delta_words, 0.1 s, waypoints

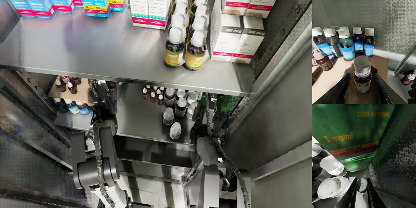R 224 741 403, 37 55 75, 92 -8 -39, 23. L -226 696 510, -22 21 95, 98 0 22, 56. Camera 843, 0 87 50, 100 0 0

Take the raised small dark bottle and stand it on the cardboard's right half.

R left 43 up 64 near 31 ccw 5 tipleft 1 close 7 L right 17 up 3 near 44 tipaway 1 open 1
